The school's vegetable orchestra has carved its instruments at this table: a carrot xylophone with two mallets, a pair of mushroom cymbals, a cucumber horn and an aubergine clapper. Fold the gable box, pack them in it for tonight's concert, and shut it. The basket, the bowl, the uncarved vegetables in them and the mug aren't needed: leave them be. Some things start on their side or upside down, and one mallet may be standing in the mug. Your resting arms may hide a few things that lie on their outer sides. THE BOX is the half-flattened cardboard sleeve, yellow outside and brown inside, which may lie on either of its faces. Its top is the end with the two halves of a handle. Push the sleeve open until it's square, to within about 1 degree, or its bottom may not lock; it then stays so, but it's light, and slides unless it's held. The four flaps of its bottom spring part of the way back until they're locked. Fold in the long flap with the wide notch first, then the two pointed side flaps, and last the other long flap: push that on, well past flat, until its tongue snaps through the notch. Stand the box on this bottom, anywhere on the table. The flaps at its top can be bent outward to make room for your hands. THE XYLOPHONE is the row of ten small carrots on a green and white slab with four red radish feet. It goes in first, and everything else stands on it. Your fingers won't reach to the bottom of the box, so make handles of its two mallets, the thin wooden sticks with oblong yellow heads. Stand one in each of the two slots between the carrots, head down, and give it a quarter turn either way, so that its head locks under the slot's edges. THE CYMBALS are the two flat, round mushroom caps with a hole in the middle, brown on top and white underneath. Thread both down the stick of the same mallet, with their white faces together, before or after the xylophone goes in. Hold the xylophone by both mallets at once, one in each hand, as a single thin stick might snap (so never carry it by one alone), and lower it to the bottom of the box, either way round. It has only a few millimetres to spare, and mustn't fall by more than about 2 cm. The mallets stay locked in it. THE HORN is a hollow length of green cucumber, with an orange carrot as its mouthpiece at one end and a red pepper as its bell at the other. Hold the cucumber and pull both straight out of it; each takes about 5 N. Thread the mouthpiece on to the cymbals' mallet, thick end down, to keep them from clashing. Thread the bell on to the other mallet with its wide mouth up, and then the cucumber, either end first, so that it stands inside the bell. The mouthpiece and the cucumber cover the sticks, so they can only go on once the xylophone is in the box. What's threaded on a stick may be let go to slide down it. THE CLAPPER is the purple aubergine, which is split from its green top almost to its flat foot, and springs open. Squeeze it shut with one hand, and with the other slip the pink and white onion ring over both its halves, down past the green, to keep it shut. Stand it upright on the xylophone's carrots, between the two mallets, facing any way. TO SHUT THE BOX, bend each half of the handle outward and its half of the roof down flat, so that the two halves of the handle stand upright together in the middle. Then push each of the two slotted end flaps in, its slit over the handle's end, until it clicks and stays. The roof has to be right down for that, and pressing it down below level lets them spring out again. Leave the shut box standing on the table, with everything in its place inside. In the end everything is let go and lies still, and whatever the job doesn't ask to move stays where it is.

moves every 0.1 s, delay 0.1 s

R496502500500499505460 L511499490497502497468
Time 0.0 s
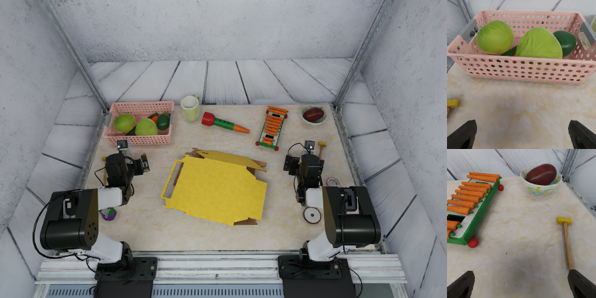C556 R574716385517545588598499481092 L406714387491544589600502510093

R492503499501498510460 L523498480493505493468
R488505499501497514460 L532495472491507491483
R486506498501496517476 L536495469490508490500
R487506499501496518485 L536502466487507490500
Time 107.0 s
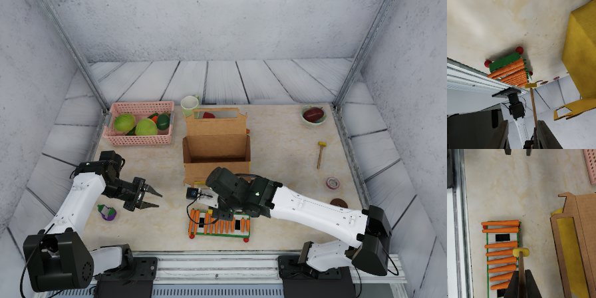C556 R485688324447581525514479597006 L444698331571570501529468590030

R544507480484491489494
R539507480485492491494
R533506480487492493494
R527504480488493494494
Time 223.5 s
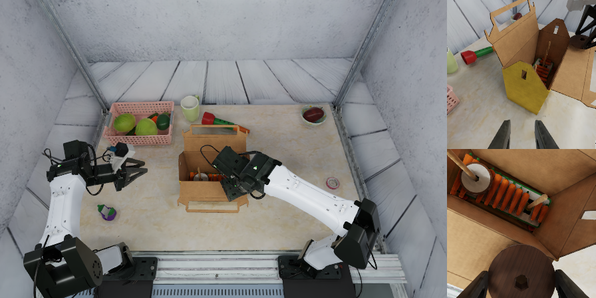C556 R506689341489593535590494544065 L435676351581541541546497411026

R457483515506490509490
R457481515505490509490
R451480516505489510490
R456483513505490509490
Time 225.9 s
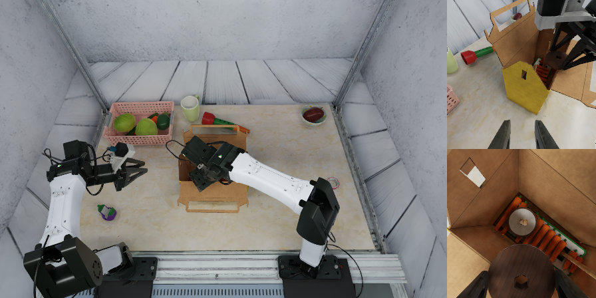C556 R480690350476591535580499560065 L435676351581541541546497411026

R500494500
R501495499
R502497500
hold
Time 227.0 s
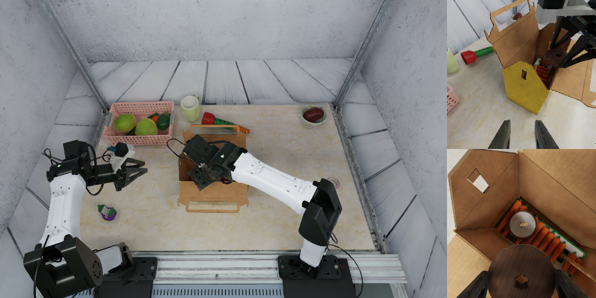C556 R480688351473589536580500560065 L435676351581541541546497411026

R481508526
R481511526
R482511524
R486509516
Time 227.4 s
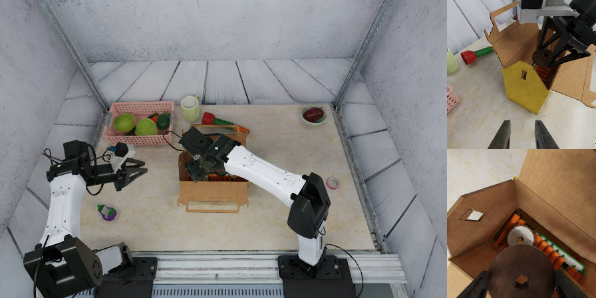C556 R476689359473589537580500560065 L435676351581541541546497411026

R491510508
R495513503498499498490
R496516502498499498490
R496519502
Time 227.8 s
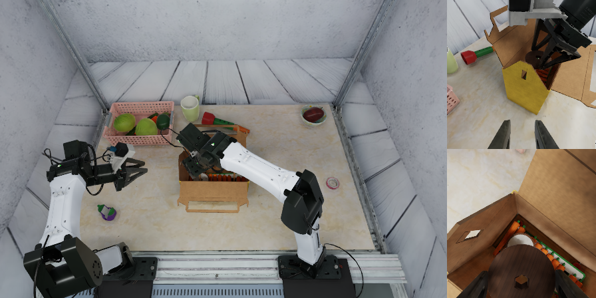C556 R474689361472589537580500560065 L435676351581541541546497411026

R496522502
R497523502
R497520502
R496519503
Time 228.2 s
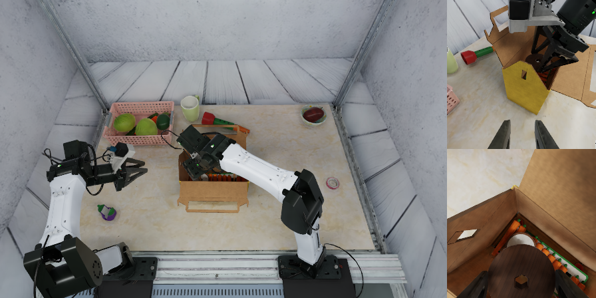C556 R474693361473589536580500560065 L435676351581541541546497411026

R496519503
R496519503
R497518502
R497514502
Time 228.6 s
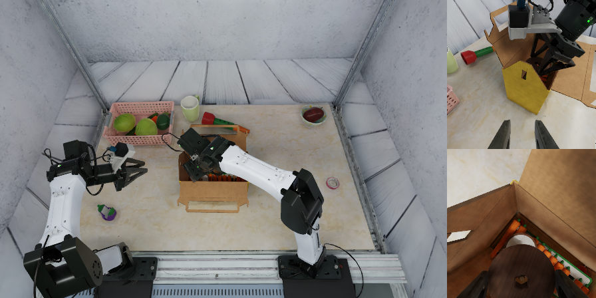C556 R474695361473589536580500560065 L435676351581541541546497411026

R497511503
R497509503
R497510502
R497510502
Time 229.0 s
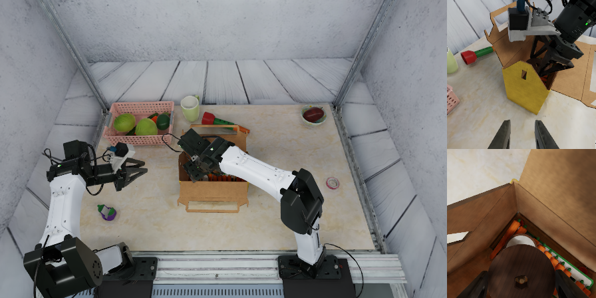C556 R474696361473589536580500560065 L435676351581541541546497411026

R498510501
R498508501
R499504500
hold
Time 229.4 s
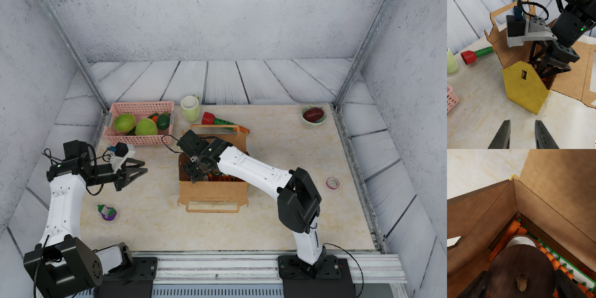C556 R473698362474590535580500560065 L435676351581541541546497411026

hold
hold
R499499500500500500514
R500499500500500500512
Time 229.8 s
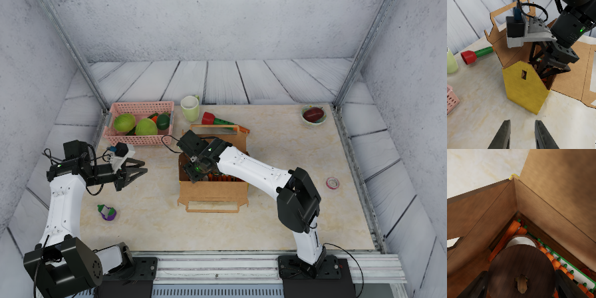C556 R473699362474590535580499561065 L435676351581541541546497411026

R500499500500500500511
hold
hold
hold
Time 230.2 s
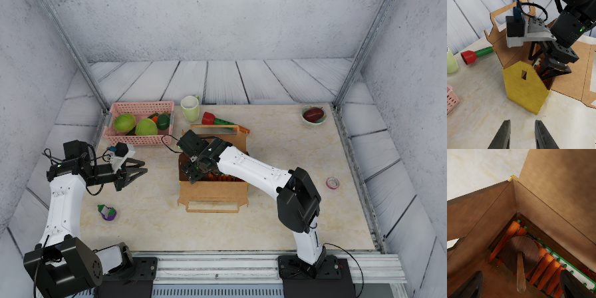C556 R473699362474590535580500560076 L435676351581541541546497411026

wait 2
R502476499
R505452498
R515437504500497502480
R530437507498494502480
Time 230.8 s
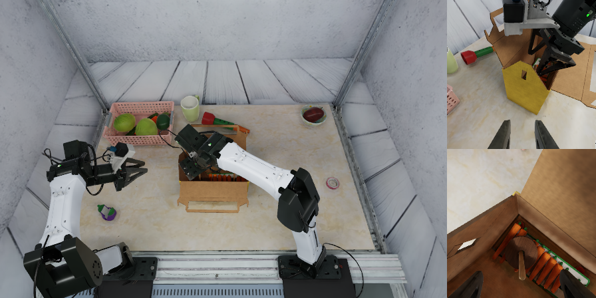C556 R472689363471589537579501561072 L435676351581541541546497411026

R545448511496492501488
R551449512496490502500
R547452515499488504500
R541457518501487506500
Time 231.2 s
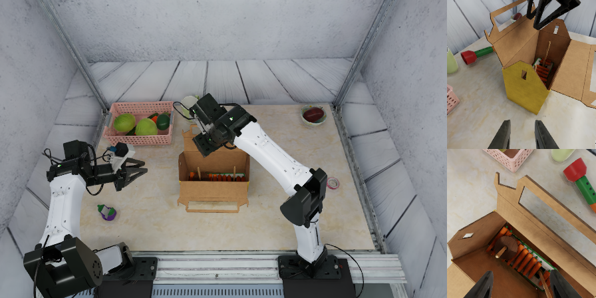C556 R482673370467587536578504563056 L435676351581541541546497411026

R532473522502487507500
R524489526503488507500
R517501529503489507500
R506505520502491505500
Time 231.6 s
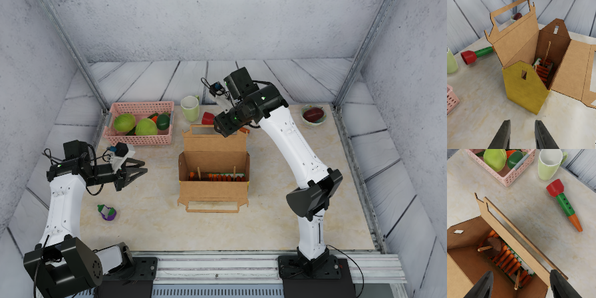C556 R497659381456582537572507569056 L435676351581541541546497411026

R504503524504492506500
R505502530506493507500
R508501538508493509500
R508501534508495508500
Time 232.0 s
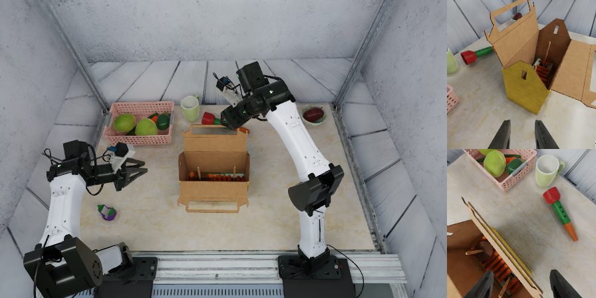C556 R501660389450578537568508573056 L435676351581541541546497411026

R508500535509494507500
R506499535511493508500
R508498541512493508500
R507497534511494507500
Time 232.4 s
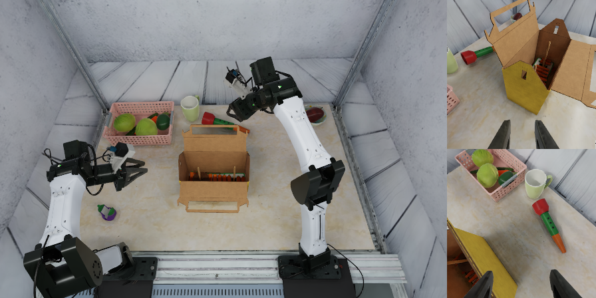C556 R506661400445572542566507575056 L435676351581541541546497411026

R507502535511494506500
R504504535513492506500
R504506535513492506500
R502519532511491505500
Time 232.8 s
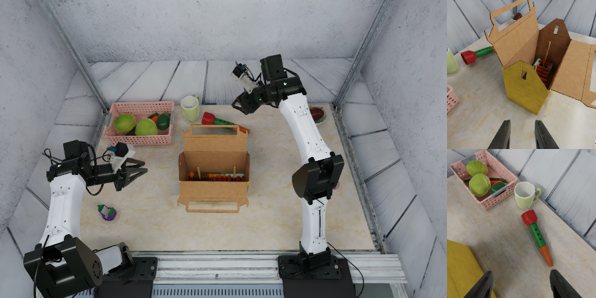C556 R510663410440565546563503578056 L435676351581541541546497411026

R499531528509490504500
R495536524508489503500
R493538522507489503500
R493538520508489502500
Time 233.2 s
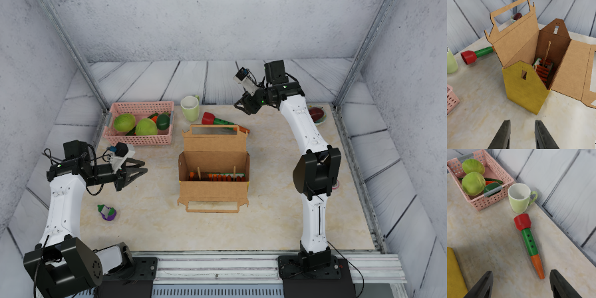C556 R511673418435561545557499582056 L435676351581541541546497411026

R494538519507490502500
R495529514506491502500
R495530514506491503500
R495533513506491503500
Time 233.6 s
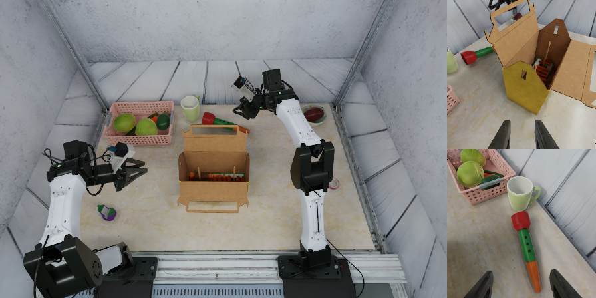C556 R510685423432560542550496586056 L435676351581541541546497411026

R495540514506491503500
R496535511505492502500
R496536512504492502500
R495535512505491502500
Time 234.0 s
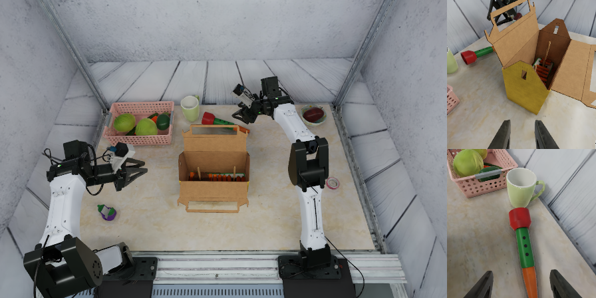C556 R509696427429558540544493589056 L435676351581541541546497411026

R495536514506491503500
R496528512506492503500
R497521511506493503500
R497512511507494503500
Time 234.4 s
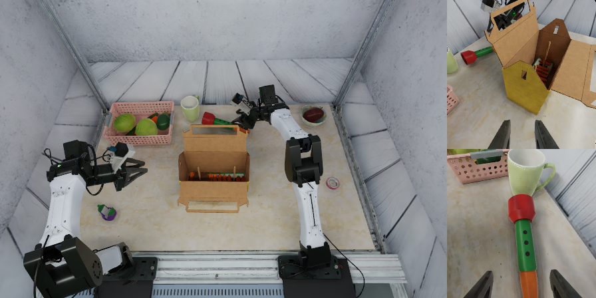C556 R508710430426558535538493592056 L435676351581541541546497411026

R496509511507494504500
R497510509506494503500
R498512507504495503500
R499510505503496503500
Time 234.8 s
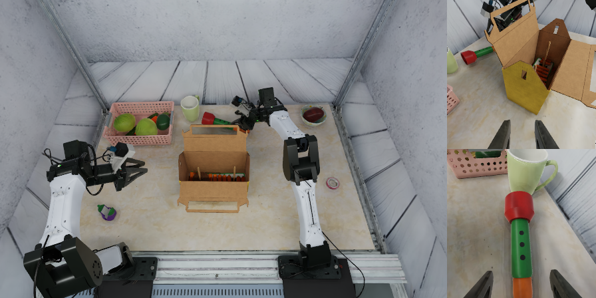C556 R507715433424555535534488593056 L435676351581541541546497411026

R499508504503496503500
R499506504503497503500
R499505504503497503500
R499506504502497502500
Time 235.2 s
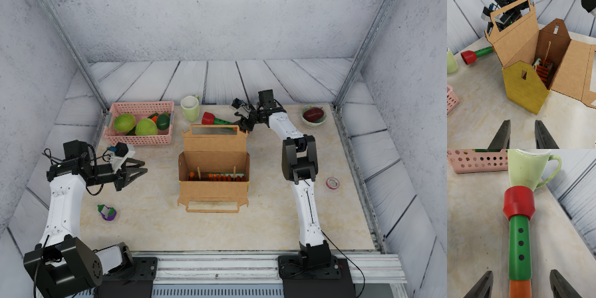C556 R507718434423554534533487594056 L435676351581541541546497411026

R499505503502497502500
R500504502501497502500
R500502499500498502500
hold
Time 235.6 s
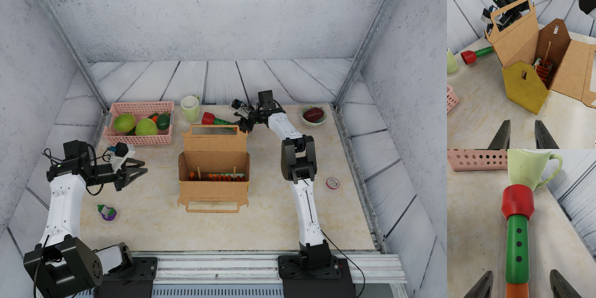C556 R507719435423553534531485594056 L435676351581541541546497411026

hold
hold
hold
R501502500
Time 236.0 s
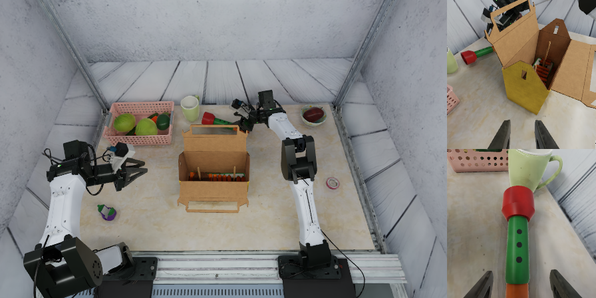C556 R507719435422553534531485594056 L435676351581541541546497411026

R500503500
R500503500
hold
hold
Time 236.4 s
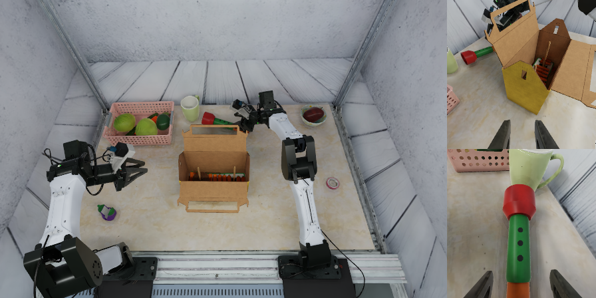C556 R507720434421552533530487594056 L435676351581541541546497411026

hold
R494509502500500501500
R489518504499499502500
R487524505
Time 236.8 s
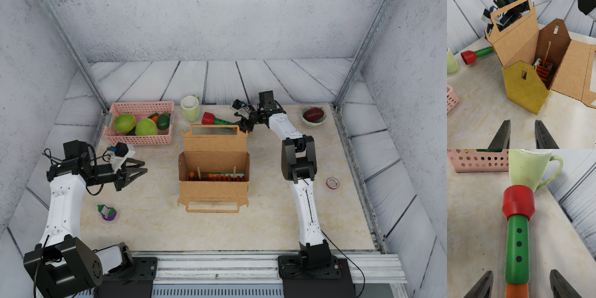C556 R507720435421551533530486594056 L435676351581541541546497411026

R488526504
R489518502
R488510502
R488505502
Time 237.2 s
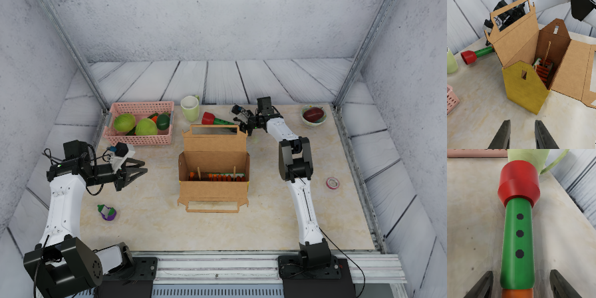C556 R506730436421552532530488595056 L435676351581541541546497411026

R488507502
R490505501
R492504500
R493500500
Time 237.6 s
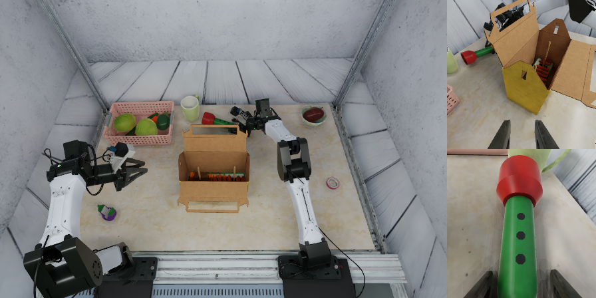C556 R504733437420551532530487595056 L435676351581541541546497411026

R494497500
R494497500500500501460
R493498500499500501460
R494498500499500501463
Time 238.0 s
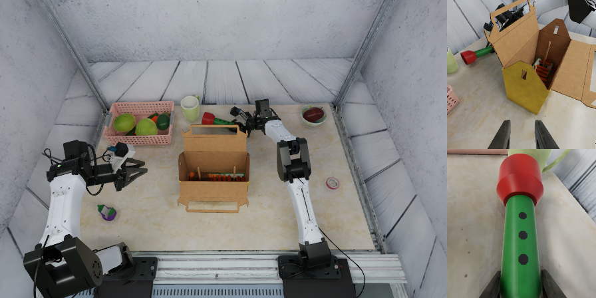C556 R504733437420551532530487595036 L435676351581541541546497411026

R495498499500500501466
R497498499500500500466
R498498499500500500466
R500487499
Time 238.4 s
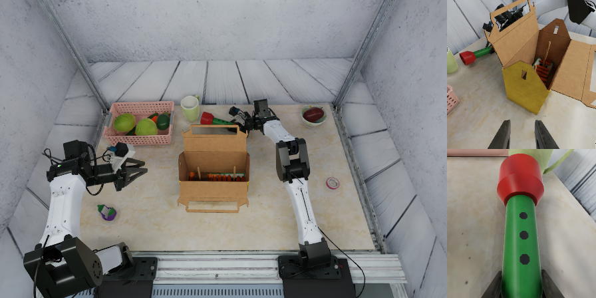C556 R503733437420550532530488595034 L435676351581541541546497411026

R501476498
R501465497
R502455495
R501455497
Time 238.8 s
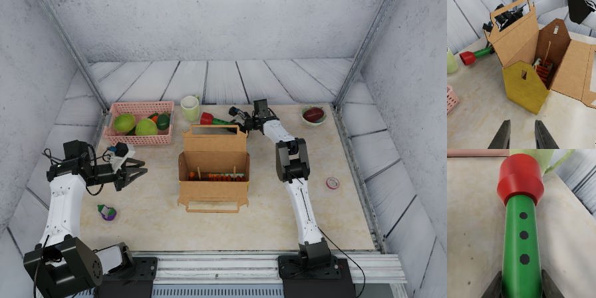C556 R503733436420551531530490595034 L435676351581541541546497411026

R501457500503500501490
R501461502505500501490
R500464503506500501490
R500463504506500501490
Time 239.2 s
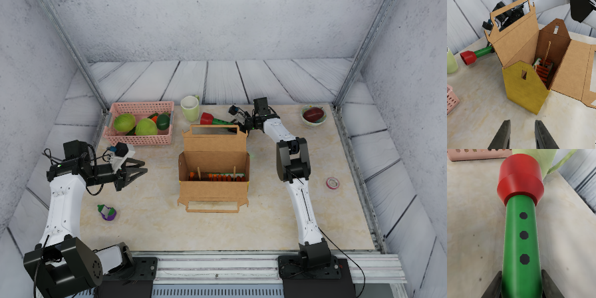C556 R503731435420553529530493595035 L435676351581541541546497411026

R500463504507500501490
R500465504506500501490
R500473504506500501490
R500487502503500501490
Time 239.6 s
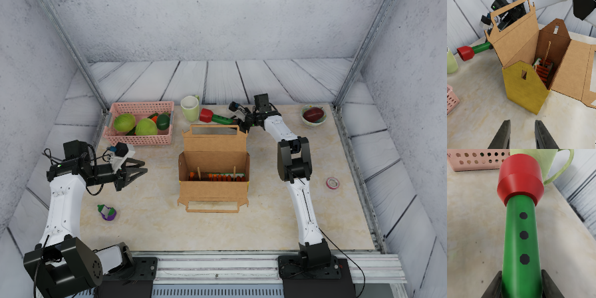C556 R503723435420551531530489595035 L435676351581541541546497411026

hold
R501509500
R501510500
R501510500
R501510500
R501509500
R501510499
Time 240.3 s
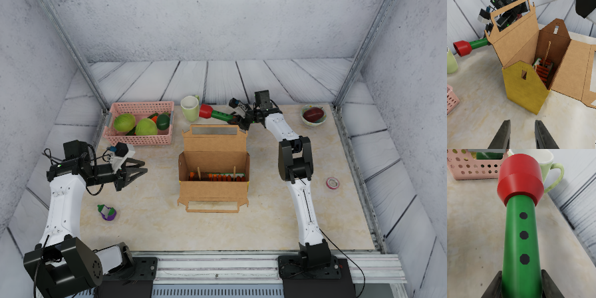C556 R502719436420550533530487594035 L435676351581541541546497411026

R501510499
R501509499
R500507499
R500506499
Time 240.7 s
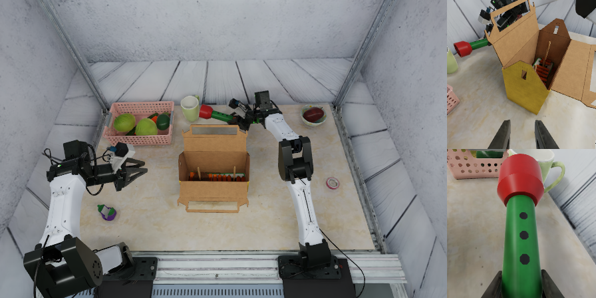C556 R502720436420550533530487594035 L435676351581541541546497411026

R500506499
R500505499
R500503499
hold
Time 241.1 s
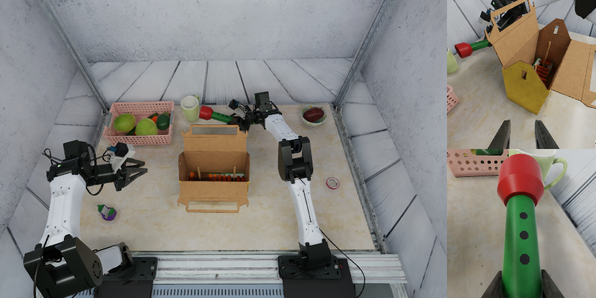C556 R502721436420550532530487594035 L435676351581541541546497411026

hold
hold
R502476495502500503490 L511481505496499500540
R505455490505501507490 L521462511492498500540
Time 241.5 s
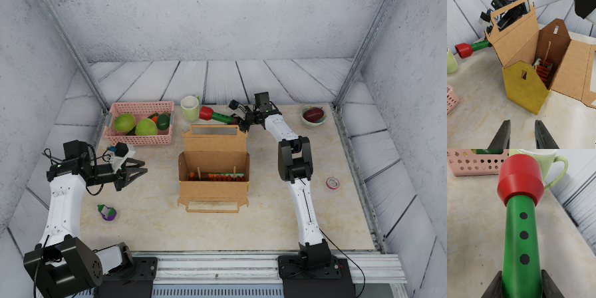C556 R502722436420550532530488595035 L435676351581541541547496412035

R507431486508501510490 L529445517490497500540
R504419495512501510490 L519459514492496499528
R502418507516500508490 L506484509491494499518
R504415505516500509490 L508485511488493499505
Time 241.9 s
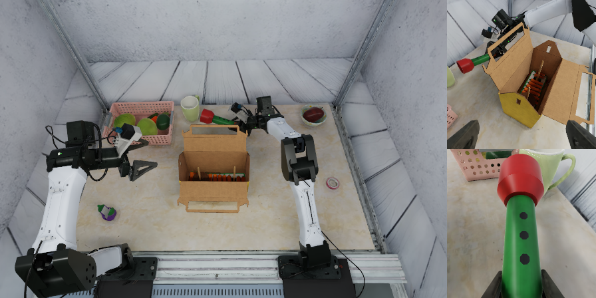C556 R504721429418549530532495595035 L443661354583542538544494410088

R507417495513501510490 L517467516488493499500
R510410488512501511490 L526448520489494498500
R508419492512501509490 L518461514492494499500
R507411493514500510490 L517465514490492498500
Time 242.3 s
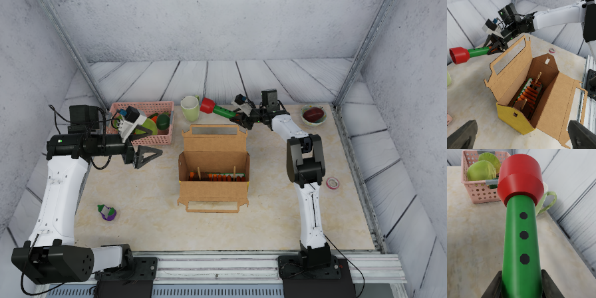C556 R505703429415539535534489593035 L449650359582544536547485413092

R508410490514499510490 L520465515487491497500
R510409485512499510490 L526452520488491495500
R509425488511500508490 L519464514491492496500
R509421487512500508490 L517465513490491495500
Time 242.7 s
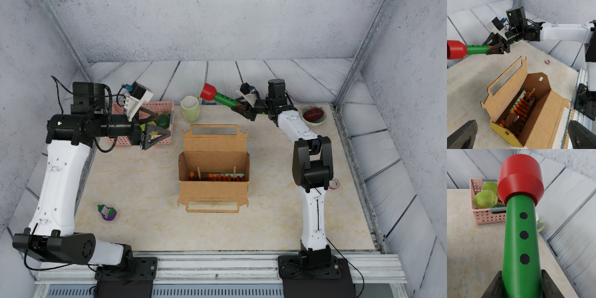C556 R507684427412528538534484593035 L457636363583543536549476417092

R509419485512499508490 L519463515488491494500
R510413482512499509490 L526450520488491492500
R510426486511499507490 L519467514491493494500
R508427481512499507490 L508488506492493497500
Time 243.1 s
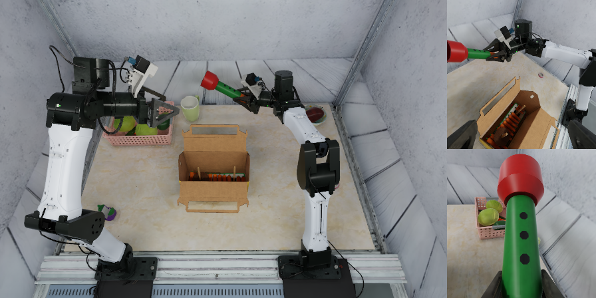C556 R508669424409519537534482592035 L465621368584539538551466421092

R506429477512499507490 L499505501492494500500
R505435477511500506490 L499504502496496501500
R503441467512500507490 L498502503499497501500
R501449460512500507490 L499500504
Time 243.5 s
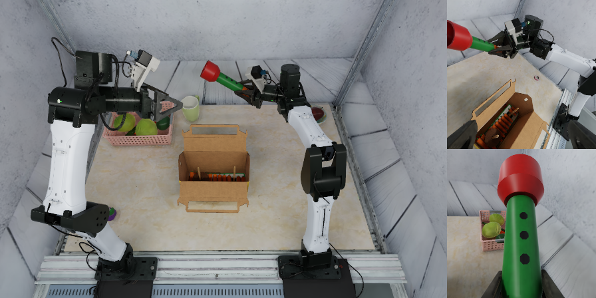C556 R509658420408513536533480592035 L466620368583541537553459425092

R500458461511500507490 L499499504
R498461460512500507490 L500499503
R495464457513500508490 L500499502
R492467452513500509490 L501498502
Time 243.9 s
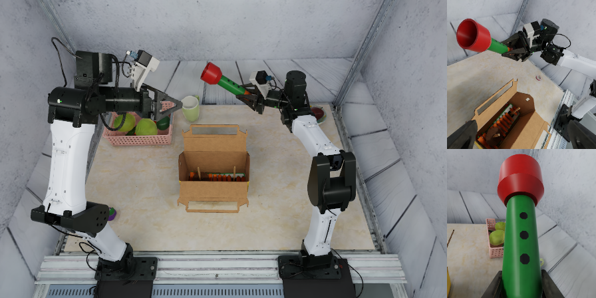C556 R510652408406505535533478592035 L465620369582542539555459427092

R489466450514499509490 L501498501
R489464451515499510490 L501498501
R490465454515500510490 L501498501
R486471458514500511490
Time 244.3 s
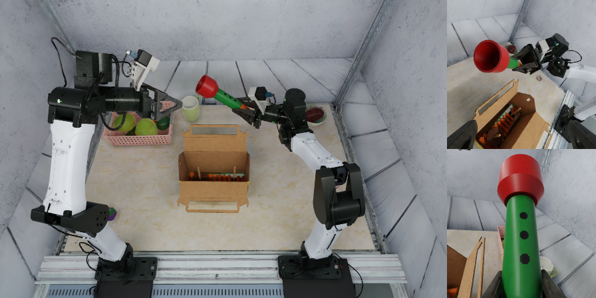C556 R506652392405497530529476593035 L465620369582542539555460427092

R481476462514500511490
R480479468513501511490
R489477481510504509490
R492476488510506509490
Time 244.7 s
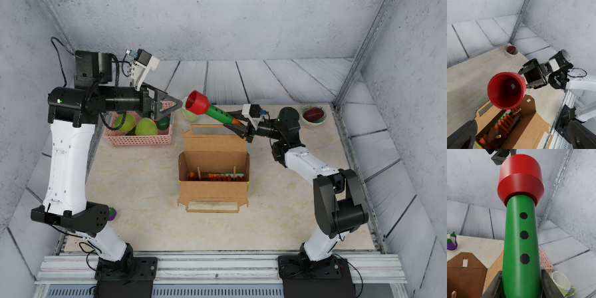C556 R498654379403490521523472593035 L465620369582541540555460427092

R493475492509507509490
R491479492508507509490
R491482493507506508490
R494483496506507508490
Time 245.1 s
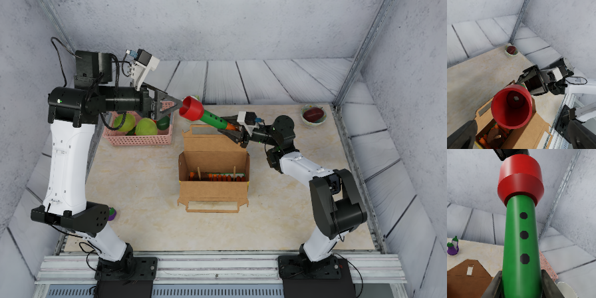C556 R494654375403485519522469592035 L465620369582541540555460427092

R497484500505507507490
R497486502504507507490
R497488503503507506490
R496491504502507506490
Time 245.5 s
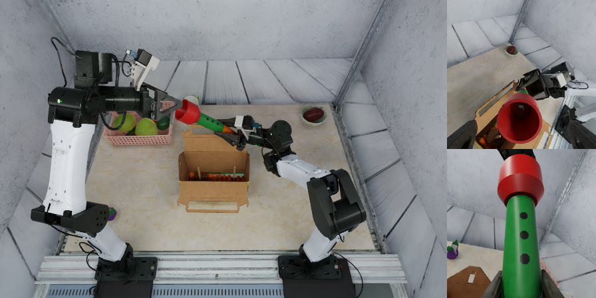C556 R491652372403481517522465591035 L465620369582541540555460427092

R496494505500507506490
R498494507500508505490
R500493509499508505490
R502491510500508504490
